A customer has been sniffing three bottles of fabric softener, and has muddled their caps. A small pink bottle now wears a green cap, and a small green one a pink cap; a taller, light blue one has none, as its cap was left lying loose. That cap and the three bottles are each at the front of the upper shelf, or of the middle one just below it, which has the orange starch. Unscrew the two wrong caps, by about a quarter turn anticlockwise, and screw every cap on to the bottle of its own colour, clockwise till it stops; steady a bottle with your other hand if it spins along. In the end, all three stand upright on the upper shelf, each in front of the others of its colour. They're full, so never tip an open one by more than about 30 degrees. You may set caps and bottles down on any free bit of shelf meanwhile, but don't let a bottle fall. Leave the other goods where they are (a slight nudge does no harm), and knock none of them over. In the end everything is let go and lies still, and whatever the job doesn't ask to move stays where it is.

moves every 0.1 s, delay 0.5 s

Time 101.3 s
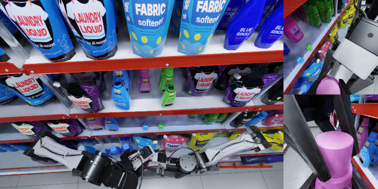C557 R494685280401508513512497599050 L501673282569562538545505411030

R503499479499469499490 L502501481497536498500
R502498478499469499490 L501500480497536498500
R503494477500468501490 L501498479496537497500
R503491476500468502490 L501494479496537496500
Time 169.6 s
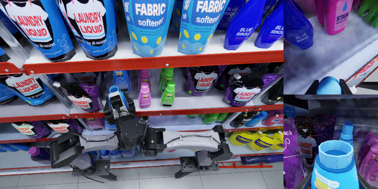C557 R471624328469496595595494531060 L500723336542560568585499448032

R499486507504487501490 L490484477501501504490
R496490507504485499490 L490480480501501504490
R491495505504482498490 L489477480500502504490
R489498504504479497490 L492469476500504503490
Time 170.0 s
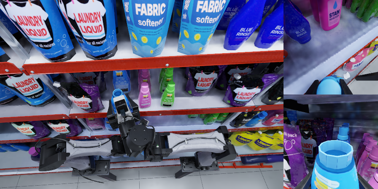C557 R475621324467494594594496533060 L498717323545562565582502442032

R490499503502483497490 L493474482
R493499500501482498490 L491475484500502503490
R494499498500480498490 L489476483500502504490
R497500499500479499490 L490469478500504504490
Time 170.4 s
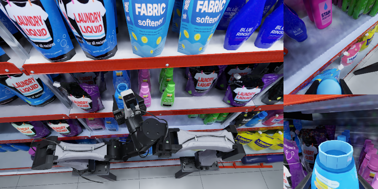C557 R477615327458489590591498542060 L498710315547562562578504437032

R498500499499483500490 L490474484500502502490
R499501496498482500490 L489475485500502503490
R499503493497481499490 L487476485501503504490
R501506493496480498490 L489469480501505504490
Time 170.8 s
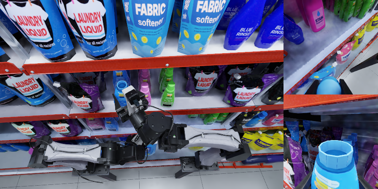C557 R476615328445488583584494555060 L498700308552563559574503432032

R502504494496484499490 L490475486501503502490
R504505491495483500490 L488475487501502503490
R506507488495482500490 L486475486501503504490
R509510487494481499490 L488468482500505503490
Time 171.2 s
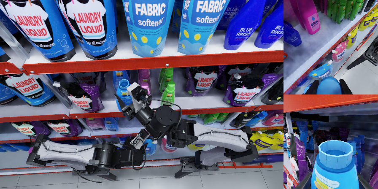C557 R478614327434489574575493566060 L498689301556563554569502428032

R508506490494485500490 L490477488501503503490
R512509485494486501490 L489481488501503505490
R515515480494486500490 L489482485502504506490
R520521478493486499490 L491475481502505505490
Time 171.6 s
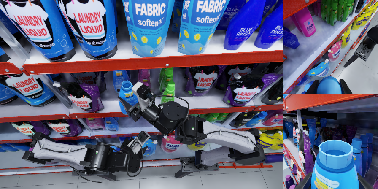C557 R480616325423493564564493576060 L497679295560562550563501423032

R521524482497494500490 L491474482502505504490
R521526485500502502490 L490476484502505505490
R514522490502505502490 L490486489502503505490
R510520494502507504490 L492497495503500506490
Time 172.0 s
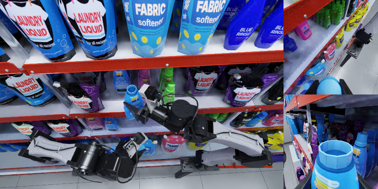C557 R485621321415498553553495584060 L496667289565561545558498418032

R511515502503510507490 L494507500503498506490
R513518502503511509490 L498510502503498506490
R512518500502509510490 L499508502503498504490
R510517500501507511490 L500507502502498503490
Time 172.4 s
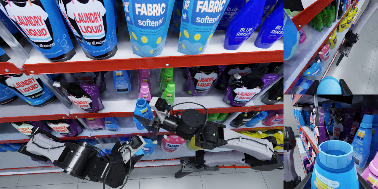C557 R492634313412505548547493588060 L494655282570560538550496414032

R508517500499505511490 L500507502502498503490
R506504502499504511490 L500506501502498503490
R503505499499503511490 L500505501502499502490
R502508496499502511490 L500503500
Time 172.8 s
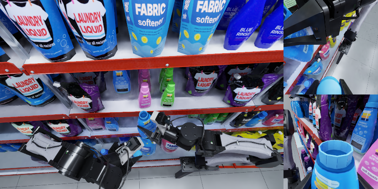C557 R495648311415506552551490585060 L493655281569562538550498413032

R502519493499502510490
R502511496499502509490
R500508494499503510490
R500506491499504511490
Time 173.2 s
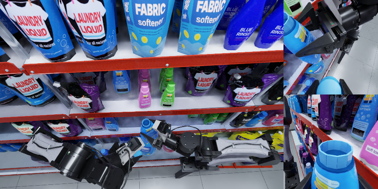C557 R497658309415505553552490585060 L493656282567563540551500414032

R499512486499503511490
R497515482499503509490
R495511482499503508490
R494505483498503508490
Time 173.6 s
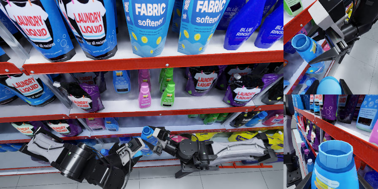C557 R497670306414506551550489586060 L493656282567562541551501414032

R496500488498504508490
R497496492498505508490
R497496493498504506490
R497497494498503505490
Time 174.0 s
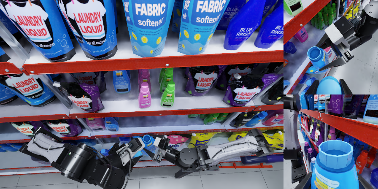C557 R496679297412503548547490587060 L493657282567562541551501414032

R498499495498503504490
R498501495499503503490
R497503495499503502490
R497503495
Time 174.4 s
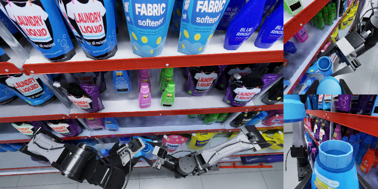C557 R495681291412500547547492588060 L493657282567563541551501414032

R497503495499502501490
R497502497
R497501500
R497501501
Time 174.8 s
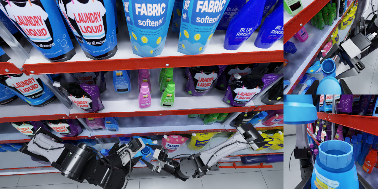C557 R495681288412499547547493588060 L493657282567563541551501414032

R497501501
R497501501
R497501501
R498501501
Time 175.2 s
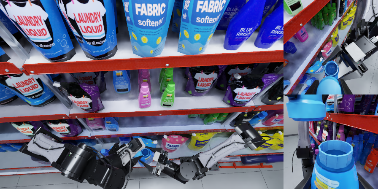C557 R494681287411498547547494588060 L493657282567563541551501414032

hold
R500497501
hold
hold
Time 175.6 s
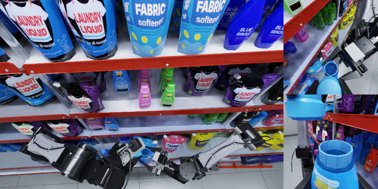C557 R494682287412499547547494588060 L493657282567563541551501414032

hold
L503501502501500498507
L506503503502500495500
L509503505503500492500
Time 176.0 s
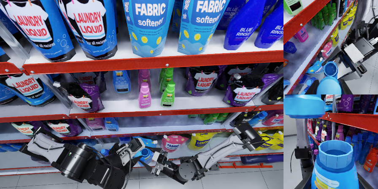C557 R494681287412498548548494587060 L493657282567562541551501414032

L513500506503500489500
L516496506504499488500
L518495507504499487500
L517494507506499485500
L515495508507499483500
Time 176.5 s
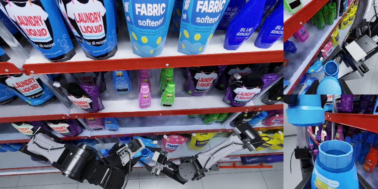C557 R494681287413498548548494587060 L492660282567562541551502414032

L512496507506499487500
L511497504504499492500
L510497502503500497500
L508498501
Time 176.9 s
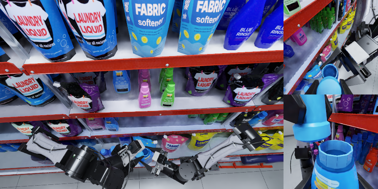C557 R494682287413498548548494587060 L496662283573554543550500414032

L507500502
L507502502
L509502504
L511502506
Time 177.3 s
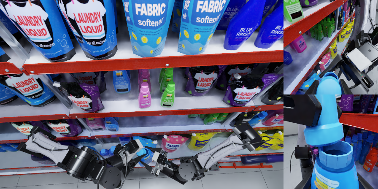C557 R494682287412498548548494587060 L497662285577545545551498414032

L510502506
L510503504497500505500
L510506502493501511500
L509508501491501516500
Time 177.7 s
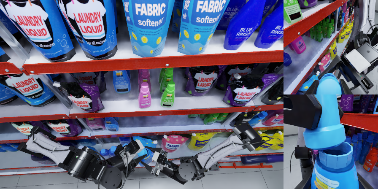C557 R494682287412498548548494587060 L498662285578544545551499414032

L506509501489501518500
R499501498 L503510498490501512500
R499501498 L501513497492501508500
R499501498 L501511497495501504500
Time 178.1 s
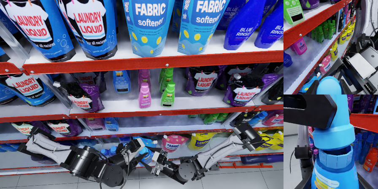C557 R494681287413498549549494587060 L500663286577545546552499414032

L501509498496501503500
L501508499496500503500
L501508499496500503500
L502508499496500503500
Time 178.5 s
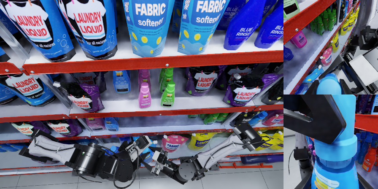C557 R494681288413498549550495587060 L501664287570557542552500414032

L502507499497500503500
L502507499497501503500
L502505499498501503500
L501503499
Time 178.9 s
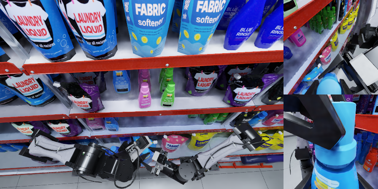C557 R494681287413498549549495587060 L500664286570558542551500414032

L501502499
L501502499
L501502499
L501502499
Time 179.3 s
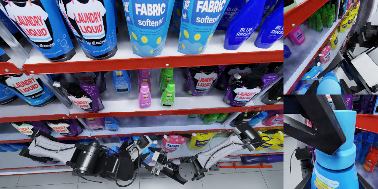C557 R494681287413498549549495587060 L500666286569560540551498414032

hold
hold
hold
R500500499500494501490 L501501499501507500500
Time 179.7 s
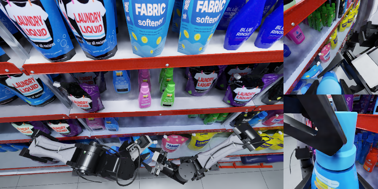C557 R494681287413498549549494587060 L500666286569561540551498414032

R500500499500488501490 L501501499501515500500
R499499496500481501490 L502500498501522499500
R499497493499477501490 L502498495502526497500
R498496489499474501490 L501497491503530497500
R498498486498473501490 L501498489503532498500
